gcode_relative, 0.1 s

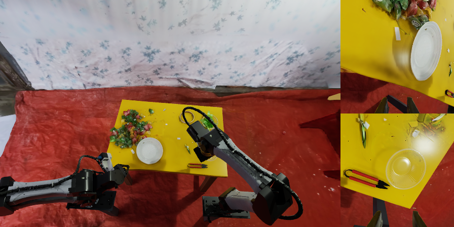R 205 -212 134, 24 -16 -96, 48 -84 26, 36. L 131 164 69, 63 -33 -70, 35 -68 64, 23. Camera -141 -45 967, 55 1 -83, 5 -100 2

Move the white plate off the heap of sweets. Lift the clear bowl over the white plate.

T1 G91 G1 X0.3 Y1.5 Z-5.6 A-0.6 B0.5 C0.9 S35.9
T2 G91 G1 X3.2 Y-3.3 Z-3.0 A-1.5 B-0.4 C1.1 S22.2
